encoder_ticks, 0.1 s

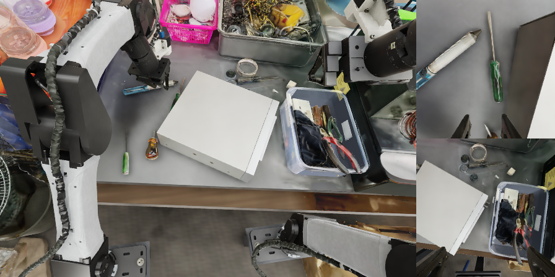R joints -14 77 99 -84 -7 -11, 275 -276 310, 46 0 -89, -1 -100 -1, 93. L joints -15 134 125 -75 11 9, 457 76 98, 6 -21 -98, -42 -89 17, 37. Camera 32 13 585, 43 -11 -89, -12 -99 6
1891,2926,3169,1088,1972,1922,93,1881,3569,3469,1200,2173,2154,37

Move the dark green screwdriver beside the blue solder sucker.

1891,2926,3169,1088,1972,1922,93,1871,3638,3569,1127,2193,2165,34
